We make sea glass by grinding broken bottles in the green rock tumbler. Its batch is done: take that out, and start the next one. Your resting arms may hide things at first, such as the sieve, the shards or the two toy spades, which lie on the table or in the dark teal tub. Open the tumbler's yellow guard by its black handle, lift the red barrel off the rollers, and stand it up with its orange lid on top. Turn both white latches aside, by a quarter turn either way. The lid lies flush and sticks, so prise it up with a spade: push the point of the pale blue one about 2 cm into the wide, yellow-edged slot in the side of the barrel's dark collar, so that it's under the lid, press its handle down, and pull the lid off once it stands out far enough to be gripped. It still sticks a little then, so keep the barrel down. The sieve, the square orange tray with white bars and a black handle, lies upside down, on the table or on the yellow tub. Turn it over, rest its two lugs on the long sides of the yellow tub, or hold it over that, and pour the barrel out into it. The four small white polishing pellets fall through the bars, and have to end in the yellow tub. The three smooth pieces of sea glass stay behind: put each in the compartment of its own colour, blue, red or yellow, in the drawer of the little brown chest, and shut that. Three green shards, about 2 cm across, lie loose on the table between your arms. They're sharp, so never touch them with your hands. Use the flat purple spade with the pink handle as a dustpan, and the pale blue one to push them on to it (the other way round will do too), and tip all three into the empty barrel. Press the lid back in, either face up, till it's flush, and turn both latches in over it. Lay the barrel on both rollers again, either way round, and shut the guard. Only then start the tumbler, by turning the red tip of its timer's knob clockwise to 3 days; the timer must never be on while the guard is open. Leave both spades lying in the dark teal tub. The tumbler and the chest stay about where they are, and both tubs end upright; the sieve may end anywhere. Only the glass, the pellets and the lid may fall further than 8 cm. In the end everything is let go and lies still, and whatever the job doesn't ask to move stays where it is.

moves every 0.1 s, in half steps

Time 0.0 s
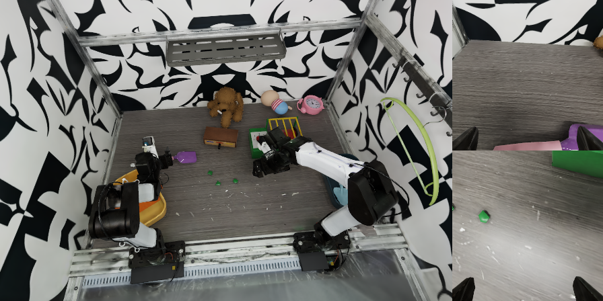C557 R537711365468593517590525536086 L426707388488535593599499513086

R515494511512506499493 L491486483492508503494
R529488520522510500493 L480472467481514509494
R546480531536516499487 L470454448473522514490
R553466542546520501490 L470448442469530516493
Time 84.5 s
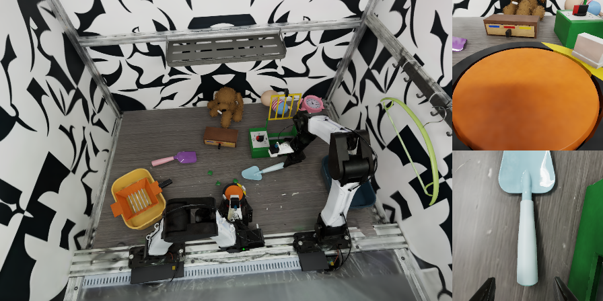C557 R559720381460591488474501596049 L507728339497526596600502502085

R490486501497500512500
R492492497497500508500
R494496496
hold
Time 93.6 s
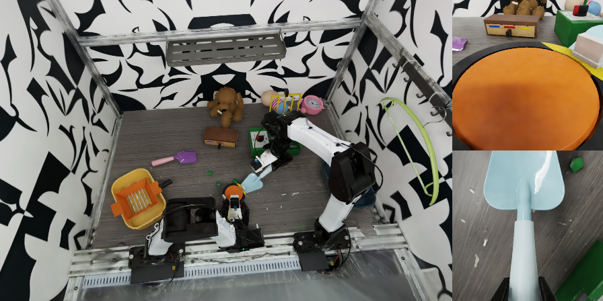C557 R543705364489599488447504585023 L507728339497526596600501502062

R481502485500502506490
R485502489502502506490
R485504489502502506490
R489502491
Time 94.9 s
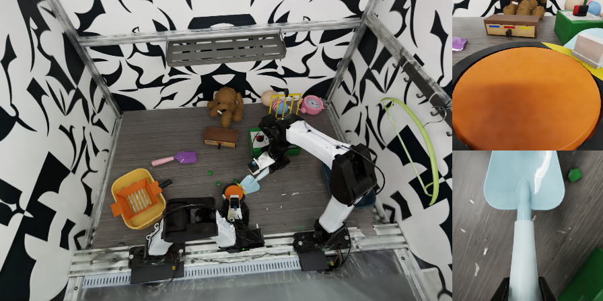C557 R540705362487599489448502585023 L507728339497526596600501502062

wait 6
R498510500495500510490
R498522500491498517490
R498532502486498525490
R496536502484496527490
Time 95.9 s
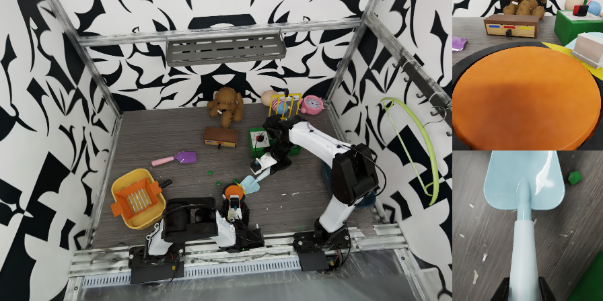C557 R541708362479597486449502586023 L507728339497526596600501502062

R494538504484494529490
R492540503482494531490
R494542504482494531490
R494542504482494531490
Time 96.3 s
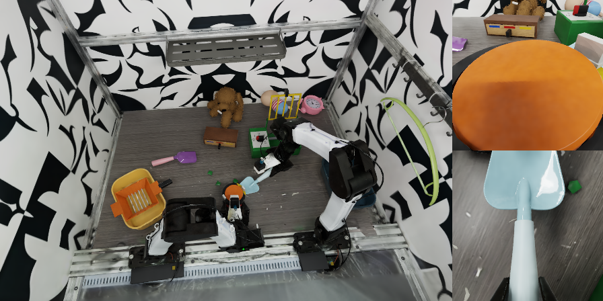C557 R542713362466591478449502586023 L507728339497526596600501502062

R494530504486494521490
R494528504488494521490
R494528504491494519490
R496528502489496519490
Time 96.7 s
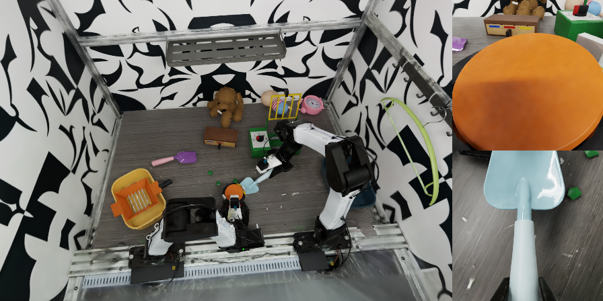C557 R541717363457586473447501585023 L507728339497526596600501502062

R496522502491498513490
R498522500491498513490
R500522502491498513490
R500526502487498515490
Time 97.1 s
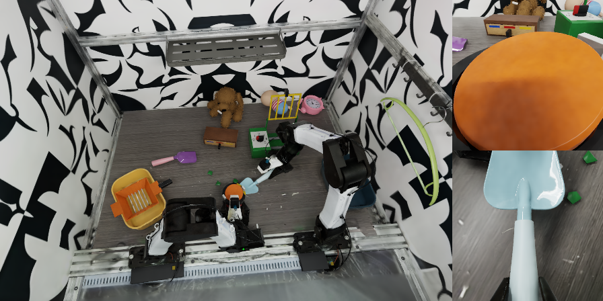C557 R541719363451582470446499584023 L507728339497526596600501502062

R500526500487498513490
R502518500491498509490
R502512500494500506490
R504510500
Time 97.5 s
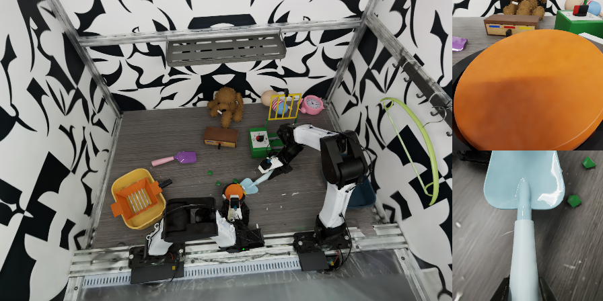C557 R541721363448579467446499584023 L507728339497526596600501502062

R504508500
R504508500
R506508500
R506506500
